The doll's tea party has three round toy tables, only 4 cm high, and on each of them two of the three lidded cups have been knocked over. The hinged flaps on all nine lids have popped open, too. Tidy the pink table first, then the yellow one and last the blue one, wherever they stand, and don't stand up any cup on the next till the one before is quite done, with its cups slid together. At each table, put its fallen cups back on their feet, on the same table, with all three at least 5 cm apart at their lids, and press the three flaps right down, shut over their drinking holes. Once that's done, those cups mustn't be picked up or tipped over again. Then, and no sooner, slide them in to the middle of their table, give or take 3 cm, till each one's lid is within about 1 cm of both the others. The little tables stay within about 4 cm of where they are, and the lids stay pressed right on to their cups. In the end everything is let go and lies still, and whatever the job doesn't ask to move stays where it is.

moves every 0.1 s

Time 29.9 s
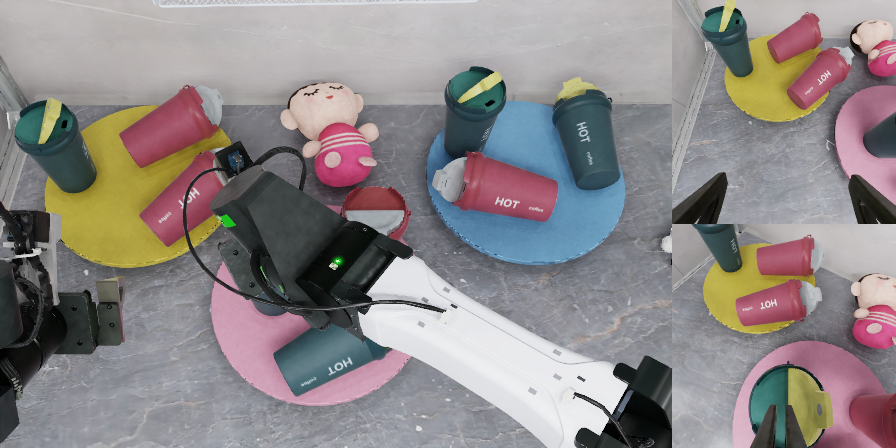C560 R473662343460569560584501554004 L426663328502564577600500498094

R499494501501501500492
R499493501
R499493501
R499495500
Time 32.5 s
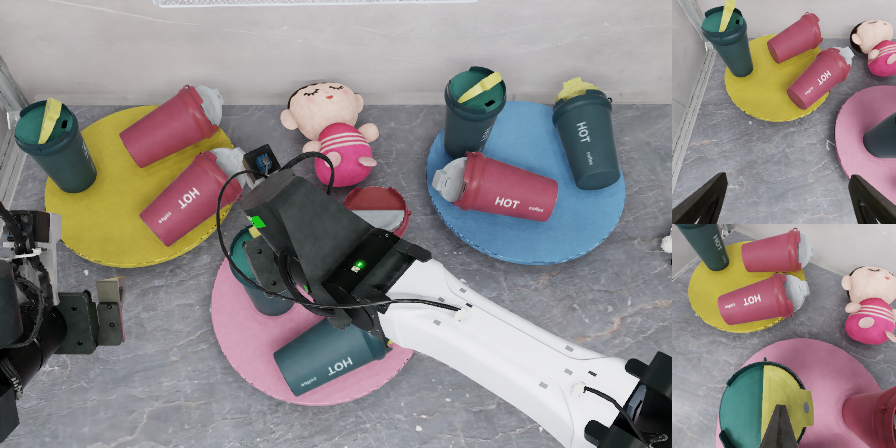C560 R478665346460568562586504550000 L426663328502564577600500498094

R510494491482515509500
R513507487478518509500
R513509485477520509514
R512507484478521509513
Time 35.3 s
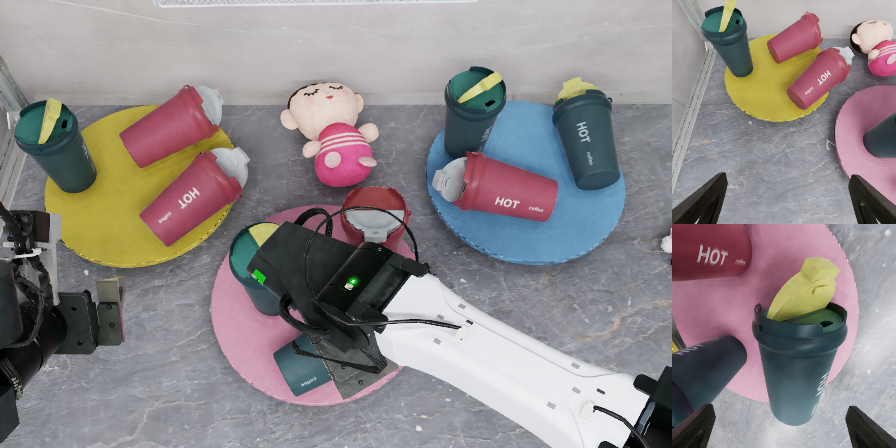C560 R496682320491595529549530418093 L426663328502564577600500498094

R509511497496501498500
R509513496496500497500
R510516497496501497500
R510515496496501497500
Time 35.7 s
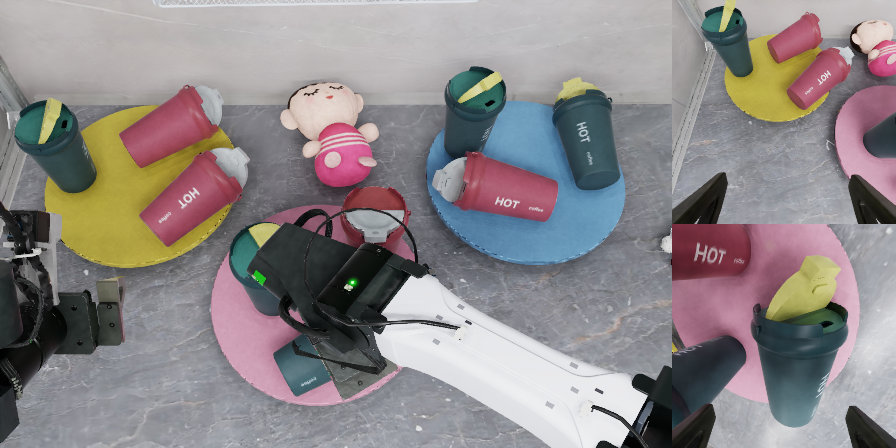C560 R496683320491595529548530418093 L426663328502564577600500498094

R509513497496500497500
R509511497496500497500
R509509497496500497500
R509509497496500497500
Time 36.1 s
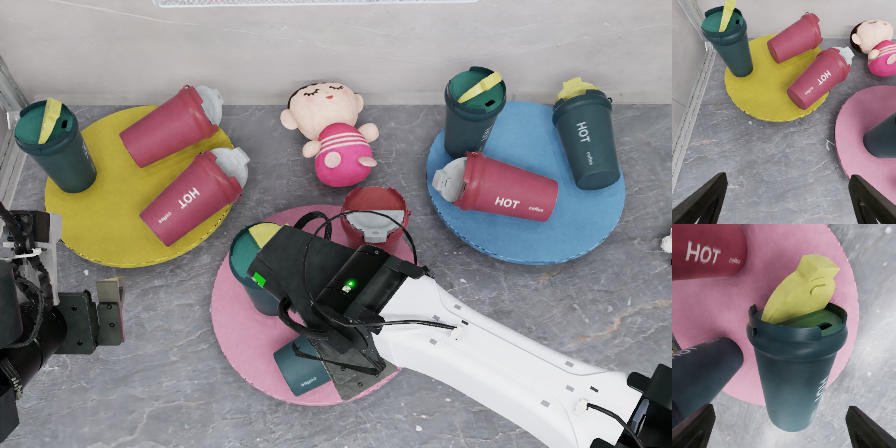C560 R496684320491595529548529418093 L426663328502564577600500498094

R509508497496500497500
R508507497497500498500
R506506497498500498500
R504504497
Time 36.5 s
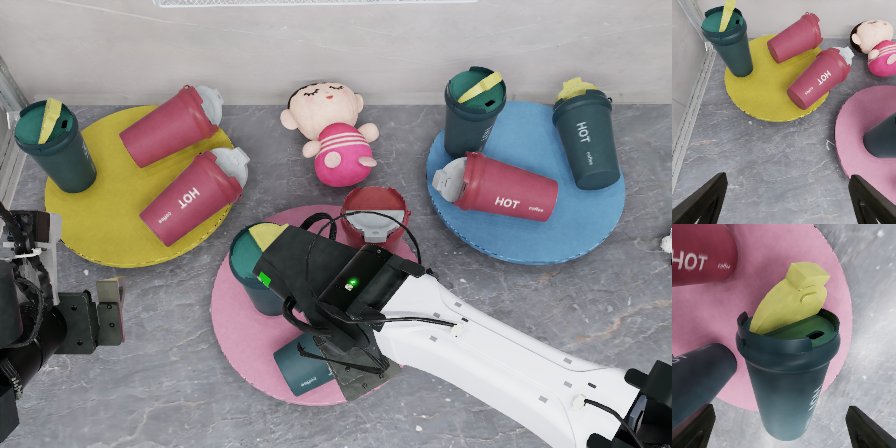C560 R498686320493596527548527417093 L426663328502564577600500498094

R501500498
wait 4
R498511504501500500500
R494523509502501501500
R494532512
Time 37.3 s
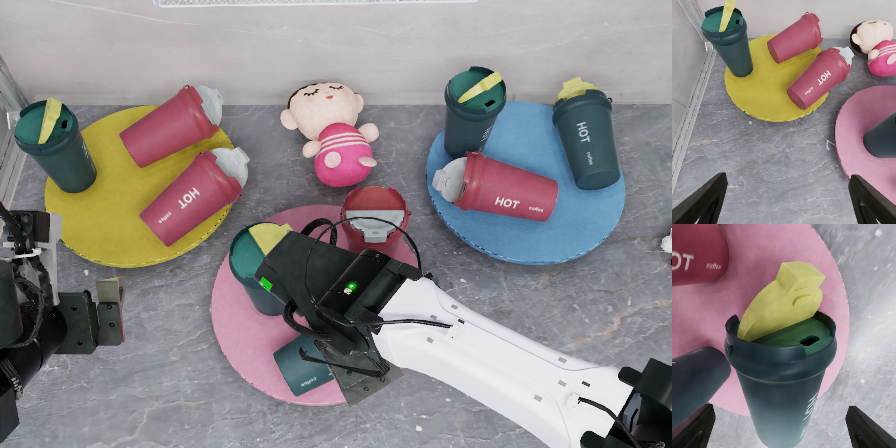C560 R498690319494596526548526416093 L426663328502564577600500498094

R493536515502501501500
R495532514501501501500
R495526513
R495515510
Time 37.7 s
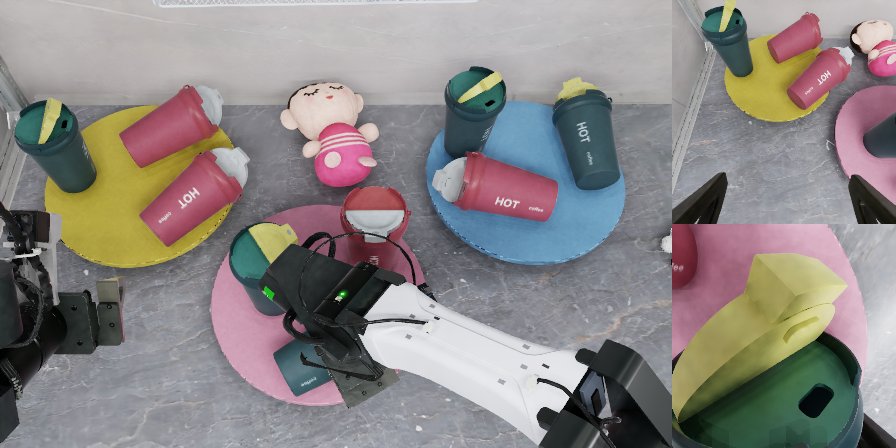C560 R499700321496597525548523416093 L426663328502564577600500498094

R495507507502500502500
R494501506502500502500
R496501505
R496501505
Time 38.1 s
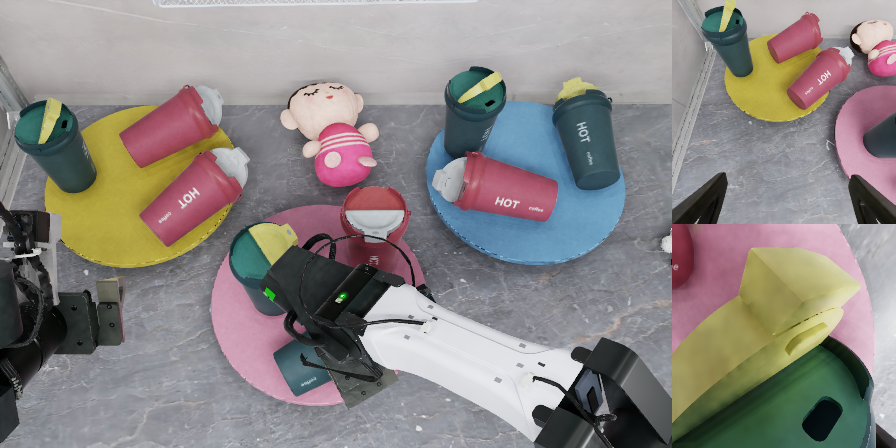C560 R498701322495597525548524416093 L426663328502564577600500498094

R496501505
R497501504
R498499504
R499498503501500501460
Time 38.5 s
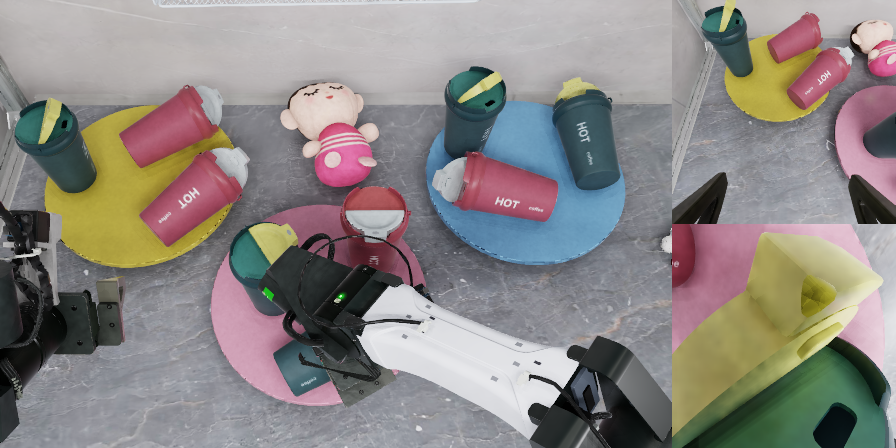C560 R498702322494596526548525416085 L426663328502564577600500498094

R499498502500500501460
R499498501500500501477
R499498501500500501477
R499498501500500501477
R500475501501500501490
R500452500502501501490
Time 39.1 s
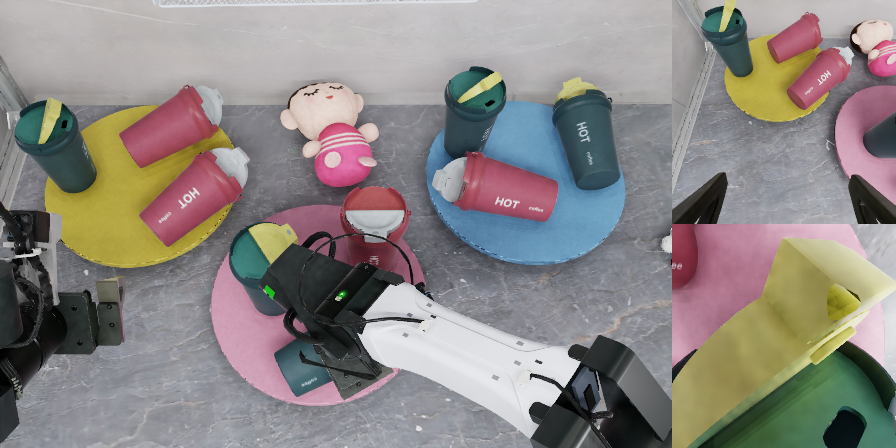C560 R498700323495597525548525416077 L426663328502564577600500498094

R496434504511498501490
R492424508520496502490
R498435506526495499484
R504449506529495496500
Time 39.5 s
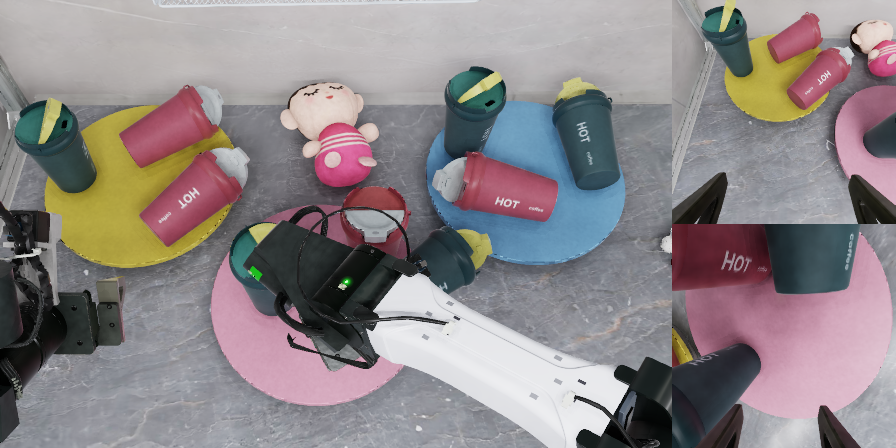C560 R495683326491591539550539422054 L426663328502564577600500498094

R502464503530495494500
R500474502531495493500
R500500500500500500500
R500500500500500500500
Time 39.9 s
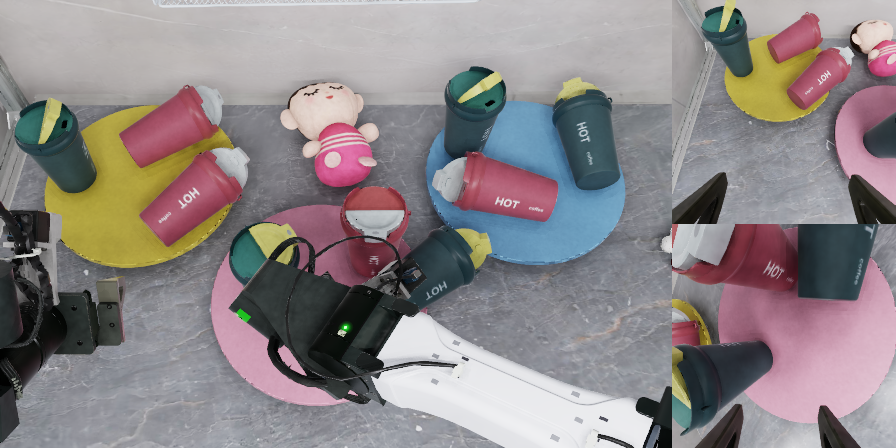C560 R494679324492585553556547432054 L426663328502564577600500498094

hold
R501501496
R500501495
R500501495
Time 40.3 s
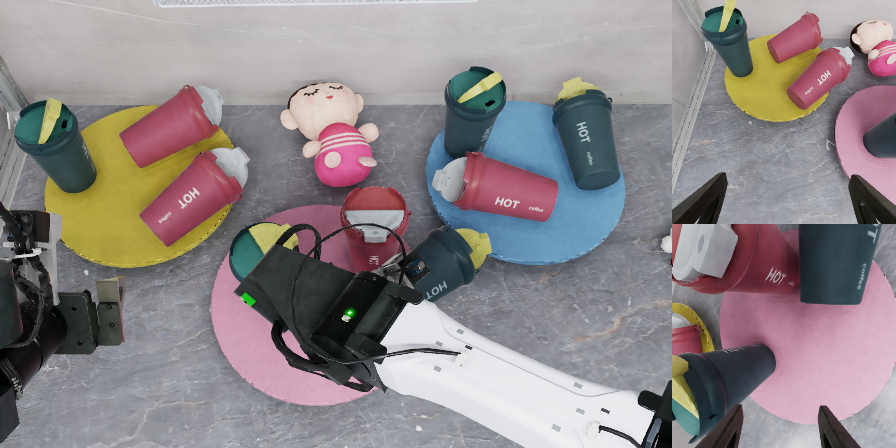C560 R495679326492585552555547431054 L426663328502564577600500498094

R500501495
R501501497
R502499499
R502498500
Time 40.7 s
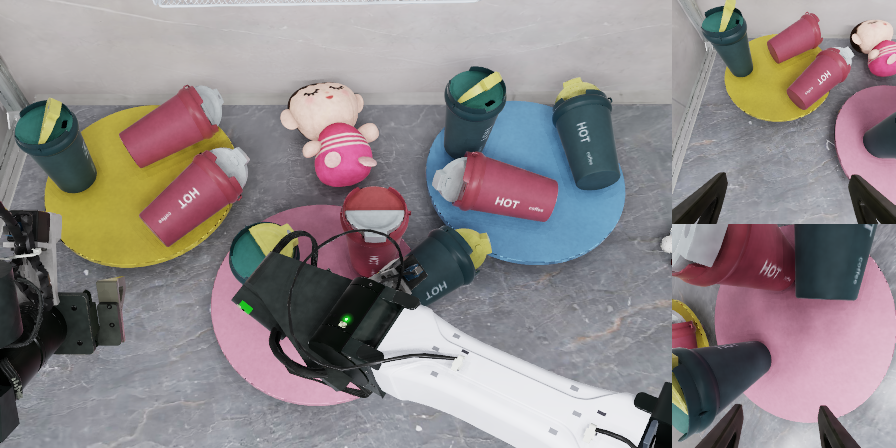C560 R494680324493586551557546431054 L426663328502564577600500498094

R501497501
R501497501
R511499510505496506533
R522500519508491512533
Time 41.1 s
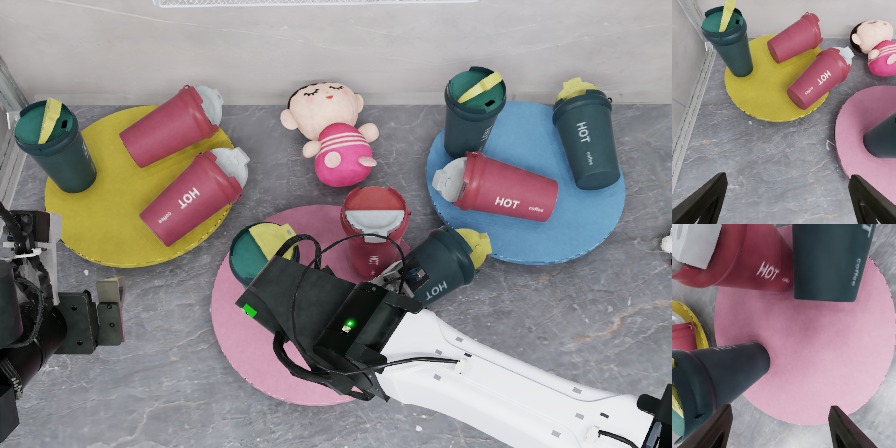C560 R497682324492585552557547432077 L426663328502564577600500498094

R531501522510488516525
R528493528513487520507
R513489525514486520500
R508489520514484521500
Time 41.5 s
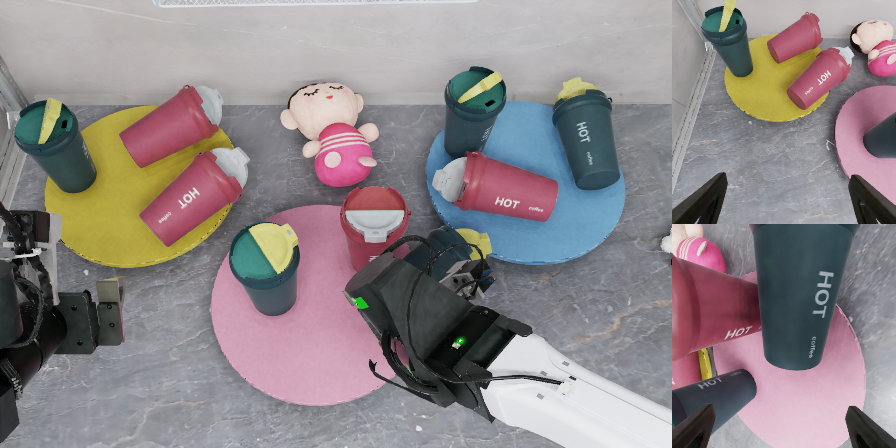C560 R513686328480579558554558439093 L426663328502564577600500498094

R509490519515484522500
R517492516515484522500
R518492514516484522500
R517490515515487519500
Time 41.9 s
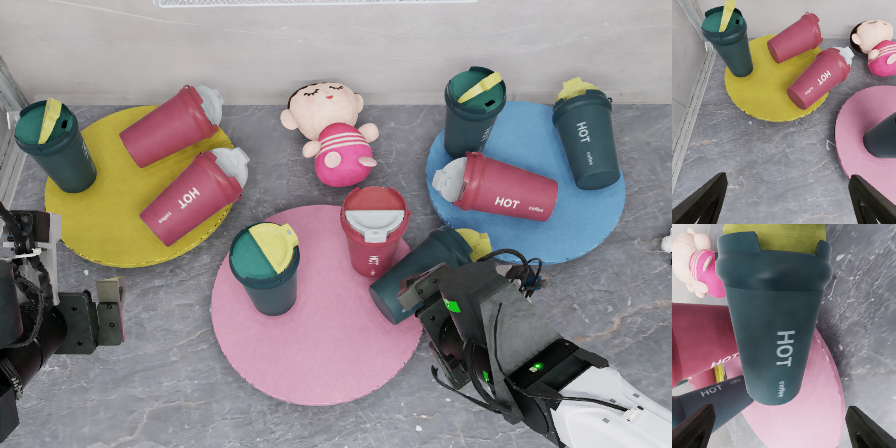C560 R525691330465571561547570447093 L426663328502564577600500498094

R516489516514490515500
R513486517512492512500
R511486515511493510500
R505486512510493508500
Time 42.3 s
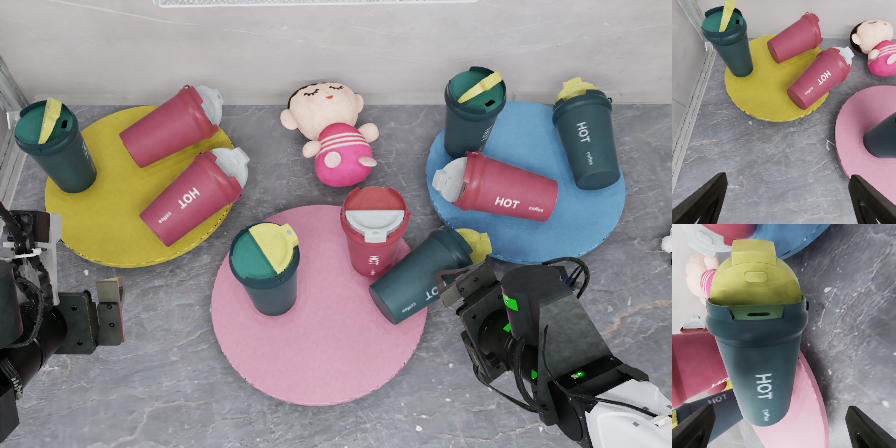C560 R534693333459564565542576450093 L426663328502564577600500498094

R503489509507495505500
R502491509505496503500
R503493509504498502500
R502493508504498502500
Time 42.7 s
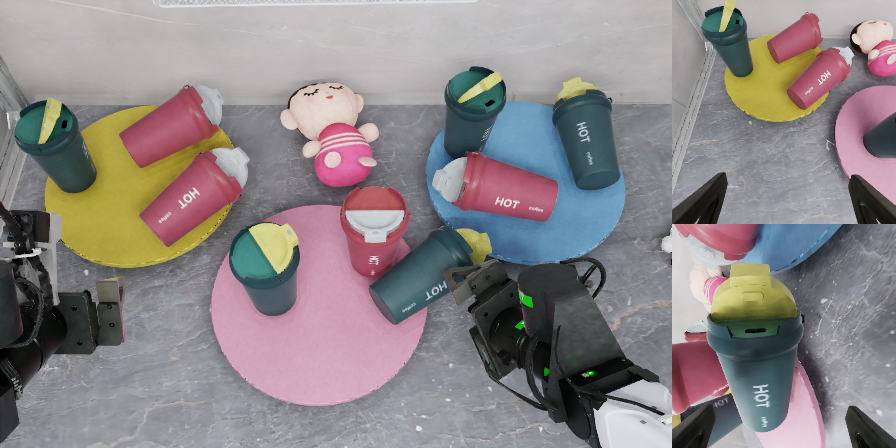C560 R537693335459563566540577451093 L426663328502564577600500498094

R495489512506497502500
R490485517508496502500
R490485517508496502500
R490484516507496502500
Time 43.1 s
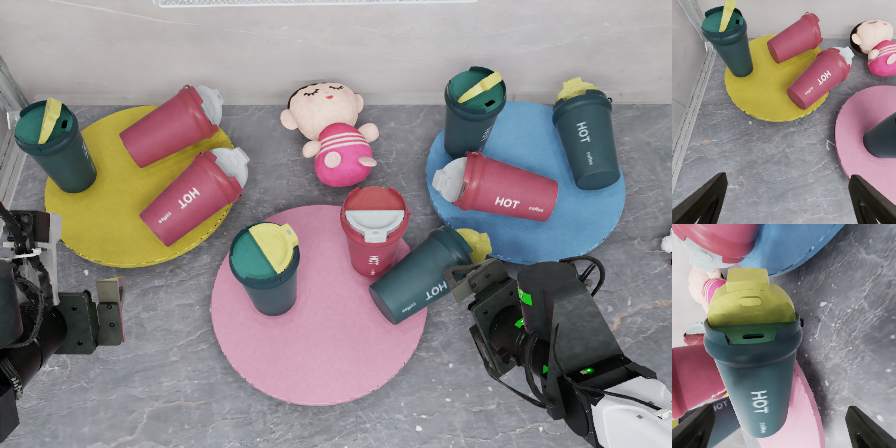C560 R537694335459563566541577451093 L426663328502564577600500498094

R491482514507496503500
R492483514507496503500
R493485512507497502500
R492485512507496502500
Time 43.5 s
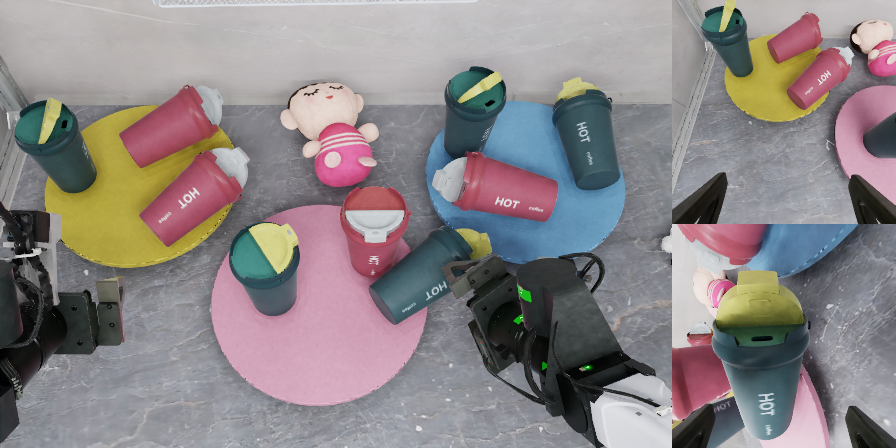C560 R536693337459562567541578453093 L426663328502564577600500498094

R493486510506497502500
R495490507504497502500
R496495502
hold
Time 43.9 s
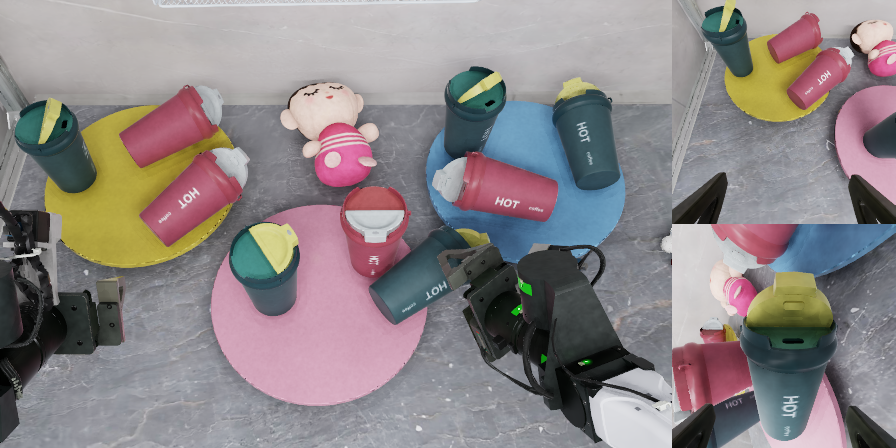C560 R534689339456558569541581458093 L426663328502564577600500498094

hold
hold
R502501500
R502501500
R502501500
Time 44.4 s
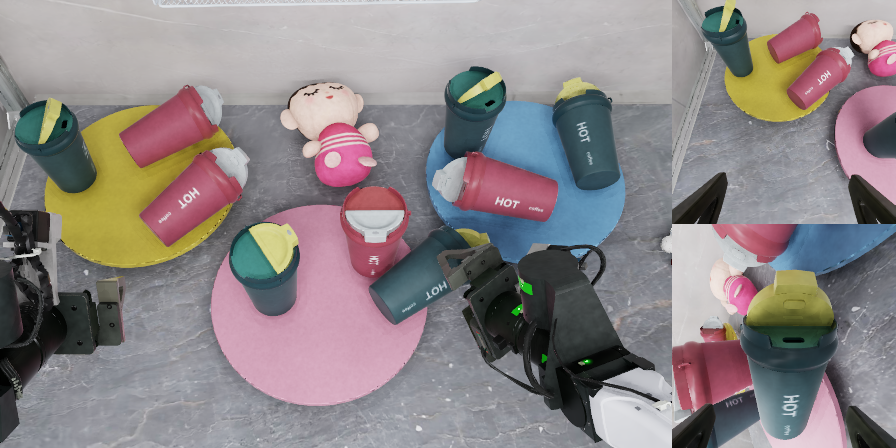C560 R534689339455558568541581458093 L426663328502564577600500498094

hold
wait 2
R495510509499501500500
R489518519
R485524525
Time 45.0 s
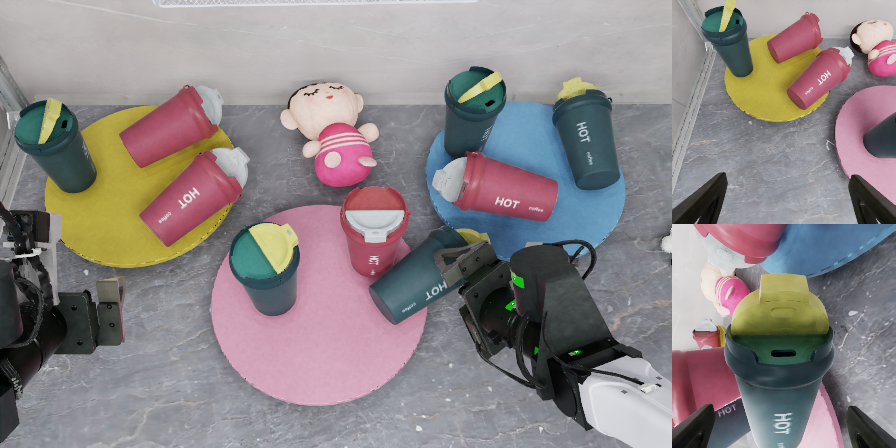C560 R533694342456561566542579455093 L426663328502564577600500498094

R483521525
R483511523503501502500
R483509519
R490507510
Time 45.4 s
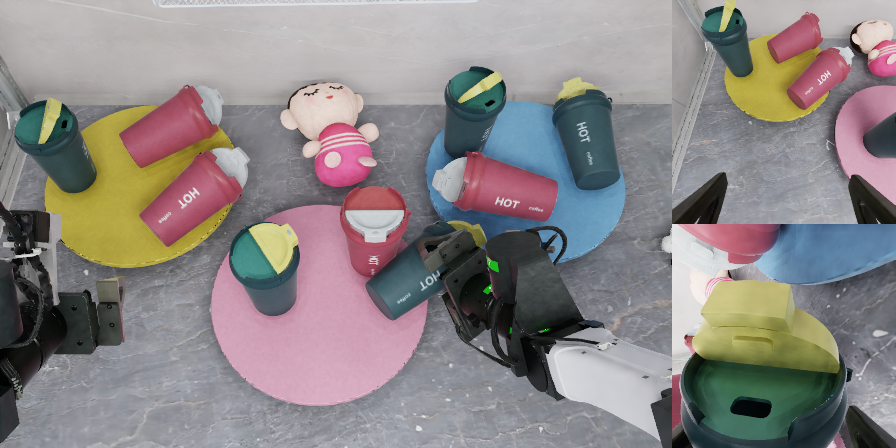C560 R529700349455559567541580457093 L426663328502564577600500498094

R494504504
R497501500
R498501500
R497501500
